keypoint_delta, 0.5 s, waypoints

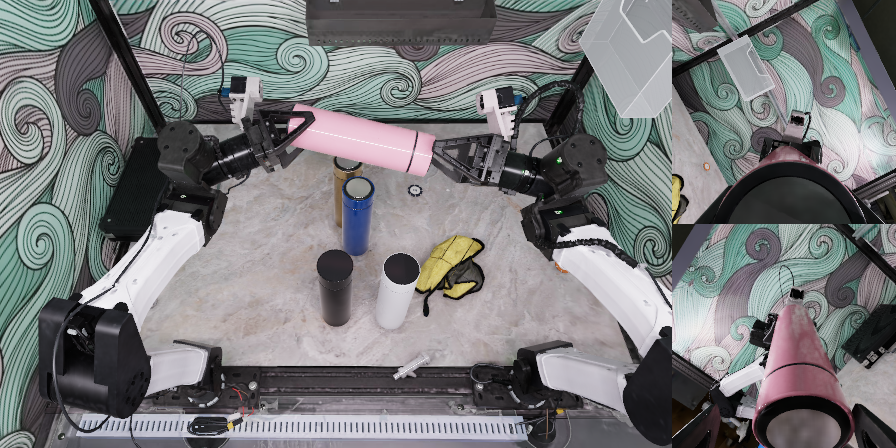R 144 457 431, -97 -15 21, 2 78 63, 88. L -50 449 475, 93 -17 34, 0 -89 -46, 65. Camera 858, -1 83 55, 100 1 0

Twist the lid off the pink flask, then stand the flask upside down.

R500509505497501498499515495 L500500500500516508500484492
